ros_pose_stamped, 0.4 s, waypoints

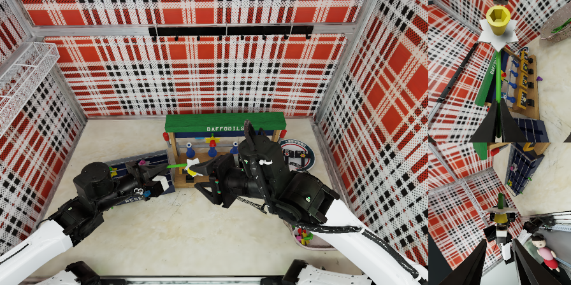R 177 -29 383, 37 83 -42, -51 -20 -84, 44. L 260 70 299, 62 -77 -16, -52 -25 -82, 7. Camera -130 -72 877, 64 1 -77, 0 -100 -1
right_pose: {position: {x: 0.1772, y: -0.0294, z: 0.3826}, orientation: {x: -0.774, y: 0.334, z: -0.008, w: 0.539}}
right_gripper: {position: 0.0435}
left_pose: {position: {x: 0.2602, y: 0.0703, z: 0.2993}, orientation: {x: -0.453, y: 0.612, z: -0.648, w: 0.027}}
left_gripper: {position: 0.0067}

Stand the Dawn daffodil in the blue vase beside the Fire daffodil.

right_pose: {position: {x: 0.1990, y: -0.0321, z: 0.3699}, orientation: {x: -0.774, y: 0.332, z: -0.012, w: 0.540}}
left_pose: {position: {x: 0.2603, y: 0.0706, z: 0.3007}, orientation: {x: -0.456, y: 0.610, z: -0.648, w: 0.026}}
left_gripper: {position: 0.0000}
